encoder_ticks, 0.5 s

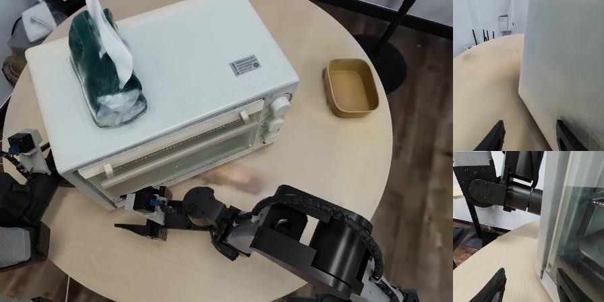R joints 59 130 54 70 -23 -4, 214 186 82, 12 99 -8, 99 -12 3, 54. L joints 13 100 14 71 22 -3, 368 329 80, 95 -17 -25, -14 -98 15, 55. Camera 58 -3 730, 40 -4 -92, -5 -100 2
2725,3524,2666,2850,1782,2006,54,2194,3183,2205,2853,2304,2016,55

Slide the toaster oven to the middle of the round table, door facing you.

2712,3540,2712,2840,1857,2006,56,2173,3210,2242,2874,2393,2022,56
